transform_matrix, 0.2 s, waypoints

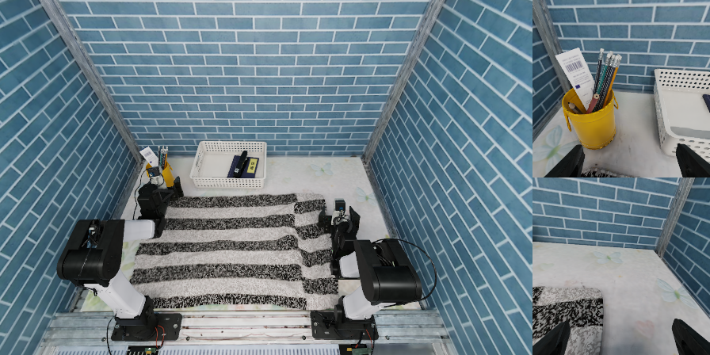R 363 -331 108, 97 -15 -17, -13 -98 14, 92. L 473 328 147, 97 12 -20, 13 -99 2, 83. Camera -125 -60 871, 65 0 -76, 0 -100 0
right matrix: 0.188 -0.126 0.974 0.363 0.118 -0.982 -0.150 -0.331 0.975 0.143 -0.170 0.108; gripper: 0.092
left matrix: 0.196 0.128 0.972 0.473 0.047 -0.992 0.121 0.328 0.980 0.022 -0.200 0.147; gripper: 0.083

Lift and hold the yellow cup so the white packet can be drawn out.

right matrix: 0.188 -0.126 0.974 0.363 0.117 -0.982 -0.149 -0.331 0.975 0.142 -0.170 0.108
left matrix: 0.154 0.143 0.978 0.473 0.025 -0.990 0.141 0.359 0.988 0.002 -0.156 0.123; gripper: 0.085
